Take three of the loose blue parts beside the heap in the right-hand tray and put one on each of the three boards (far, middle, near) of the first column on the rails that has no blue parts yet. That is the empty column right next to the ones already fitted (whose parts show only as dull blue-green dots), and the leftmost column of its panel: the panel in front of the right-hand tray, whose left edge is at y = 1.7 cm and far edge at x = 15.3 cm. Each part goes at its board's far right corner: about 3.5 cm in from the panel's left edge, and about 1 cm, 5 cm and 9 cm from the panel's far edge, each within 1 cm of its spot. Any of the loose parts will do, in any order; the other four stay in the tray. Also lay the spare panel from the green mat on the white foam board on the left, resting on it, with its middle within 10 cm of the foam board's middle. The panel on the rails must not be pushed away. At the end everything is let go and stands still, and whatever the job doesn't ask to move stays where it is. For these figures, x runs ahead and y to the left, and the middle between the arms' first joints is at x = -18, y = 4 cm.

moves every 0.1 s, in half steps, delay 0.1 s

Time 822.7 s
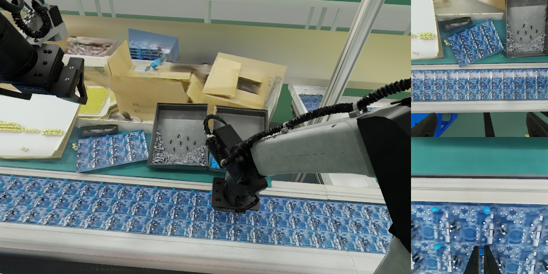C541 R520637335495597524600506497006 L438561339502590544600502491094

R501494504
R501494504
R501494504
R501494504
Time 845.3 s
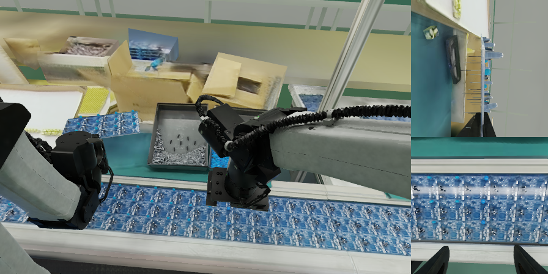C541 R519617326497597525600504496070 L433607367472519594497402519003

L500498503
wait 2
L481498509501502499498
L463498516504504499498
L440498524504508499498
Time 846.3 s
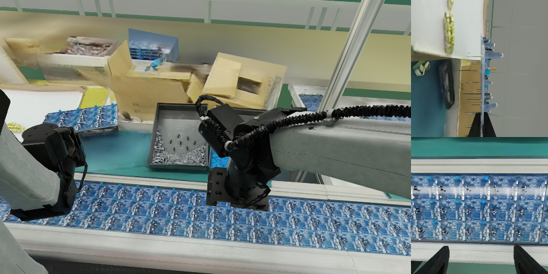C541 R519617326497597525600504496070 L415606372471517594495401516003

L462498533507524502498
L443494538507522502498
L457496530507518502498
L463500530507522502498
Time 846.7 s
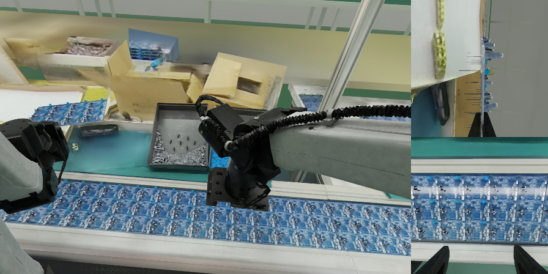C541 R519617326497597525600504496070 L404603377476514596496401513003

L460510530503522500498
L441510534503522500498
L454510527503518500498
L460516527500520500498
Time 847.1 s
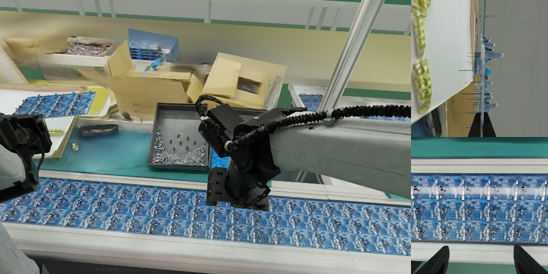C541 R519617326497597525600504496070 L392600382483508598498400508003

L458528529497520497498
L443532533496520496498
L451534524494516494498
L454536524493516493498
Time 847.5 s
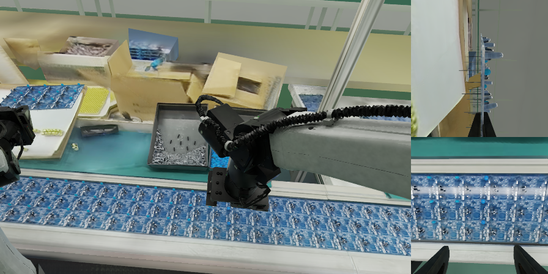C541 R519617326497597525600504496070 L381598386488504599500400504003

L454540527493518493498
L441540534495520491498
L451544524493516490498
L451550524492516488498
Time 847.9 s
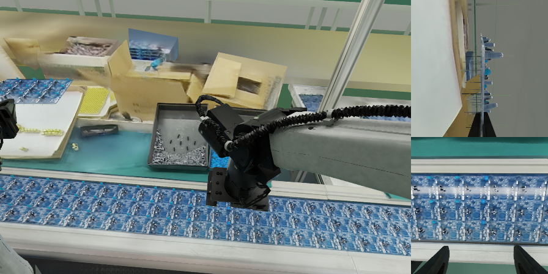C541 R519617326497597525600504496070 L370597391494502600502400502003

L451554527492516488498
L441556534493518487498
L447580531492514486498
L460602530490510484498
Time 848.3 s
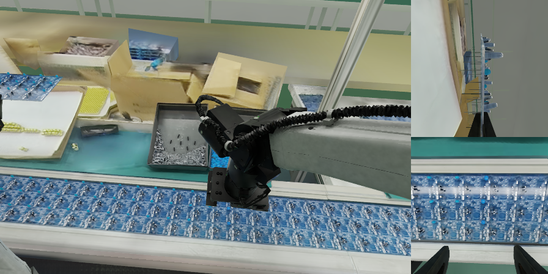C541 R519617326497597525600504496070 L361597395499499600504400499003

L481610526489508483498
L495604521489508483498
L504578513488506484514
L505556509488504487507
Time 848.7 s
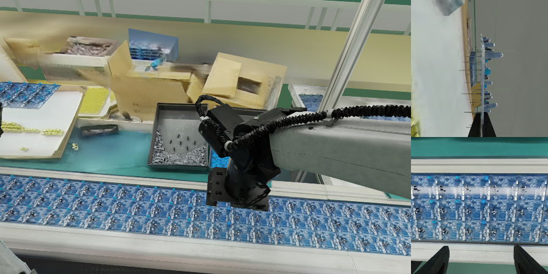C541 R519617326497597525600504496070 L357608398502502600501400502004

L507548507483504488514
L508554506476502490508
L510558504472502491521
L510554504469502491515
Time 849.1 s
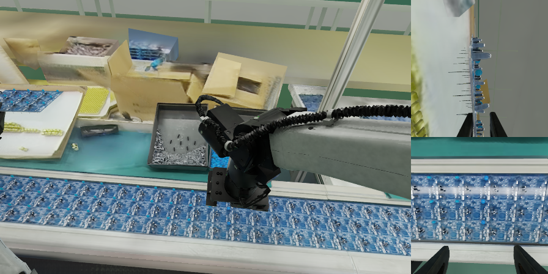C541 R519617326497597525600504496070 L357611399502507600499400507026

L510540504472502494517
L510526504475502497511
L509512495482502498506
L507504487487500498500
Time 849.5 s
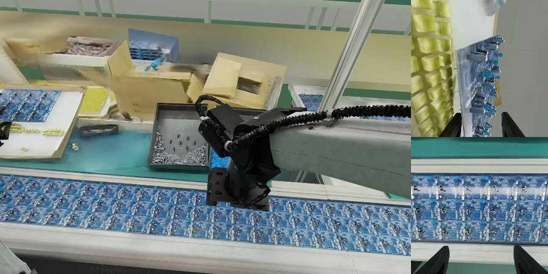C541 R519617326497597525600504496070 L357616399503518598498402518043

L508504468490500496500
L510506449490500496500
L509500428492500494513
L507492424492502494513
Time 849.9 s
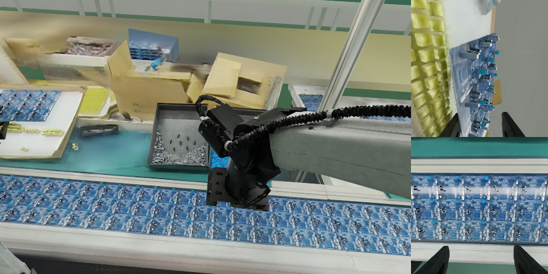C541 R519617326497597525600504496070 L356613392502519598499402519052

L510484432494504494507
L517494457494506494500
L525500457492506491511
L527504447490506490511
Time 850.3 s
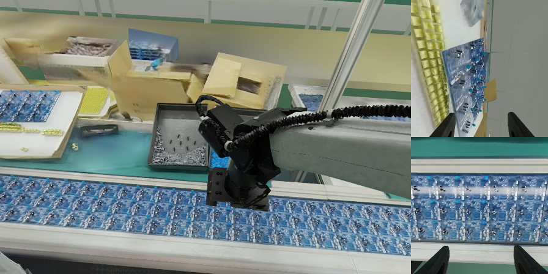C541 R519617326497597525600504496070 L355607385501518598501402518063

L524506447490506487509
L517504454492504488500
L519514471492506488500
L526530484490506487500
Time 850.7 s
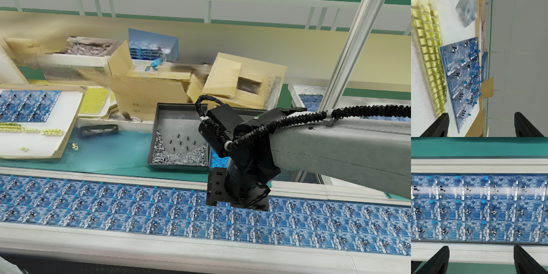C541 R519617326497597525600504496070 L354602379500517598502402517069

L529536489490506487500
L526534489490504487500
L524534491490504487500
L524532491492504488500
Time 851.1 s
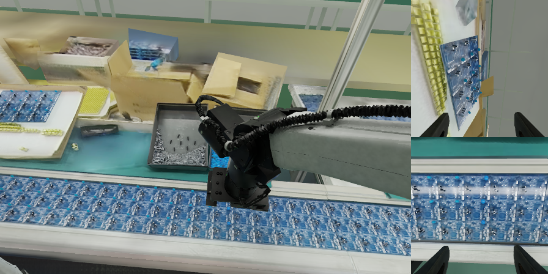C541 R519617326497597525600504496070 L355604379502519598500402519069

L519524493493504490500
L514514498494504494500
L508502500
L504498502
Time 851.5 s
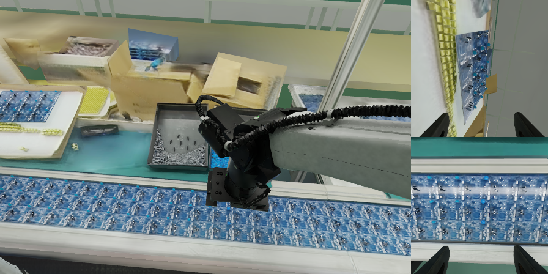C541 R519617326497597525600504496070 L357607378504522598496403522069

hold
hold
hold
hold
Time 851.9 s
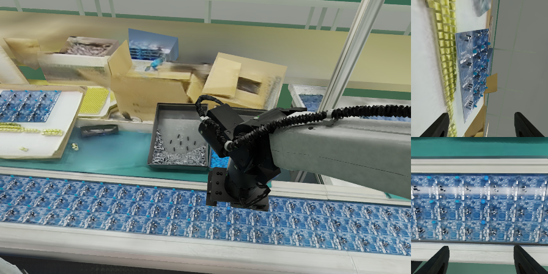C541 R519617326497597525600504496070 L357607378504522597497403522069

hold
hold
hold
hold
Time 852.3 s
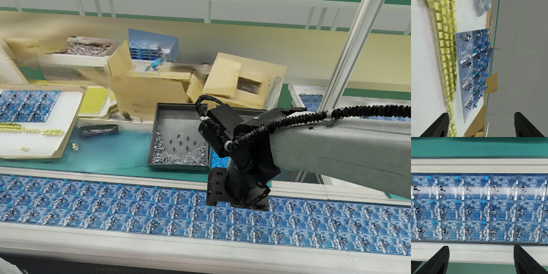C541 R519617326497597525600504496070 L357607378504522597497403522069

hold
hold
hold
hold
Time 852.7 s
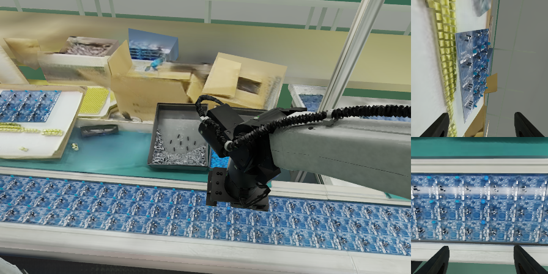C541 R519617326497597525600504496070 L357607378504522597497403522069

hold
hold
hold
hold
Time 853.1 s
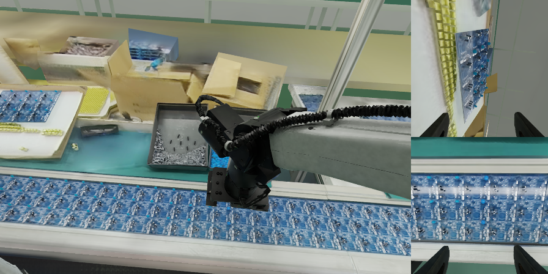C541 R519617326497597525600504496070 L357607378504522597497403522069

done
